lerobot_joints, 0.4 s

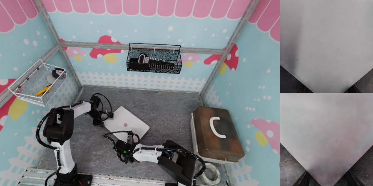R joints 67 106 57 -22 24 52, 208 8 15, 48 9 -87, 19 -98 0, 55. L joints -4 115 75 -46 15 77, 371 239 14, 4 -25 -97, -99 -16 0, 55. Camera -74 -62 874, 67 4 -74, 8 -100 1
{"right_j1.pos": 66.9, "right_j2.pos": 106.2, "right_j3.pos": 56.7, "right_j4.pos": -22.4, "right_j5.pos": 24.2, "right_j6.pos": 52.2, "right_grip.pos": 55, "left_j1.pos": -3.7, "left_j2.pos": 115.3, "left_j3.pos": 75.3, "left_j4.pos": -46.2, "left_j5.pos": 14.8, "left_j6.pos": 76.7, "left_grip.pos": 55}

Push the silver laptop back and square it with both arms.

{"right_j1.pos": 55.5, "right_j2.pos": 100.5, "right_j3.pos": 50.5, "right_j4.pos": -13.9, "right_j5.pos": 23.9, "right_j6.pos": 36.4, "right_grip.pos": 55, "left_j1.pos": -5.4, "left_j2.pos": 116.0, "left_j3.pos": 74.1, "left_j4.pos": -40.4, "left_j5.pos": 20.0, "left_j6.pos": 67.7, "left_grip.pos": 55}
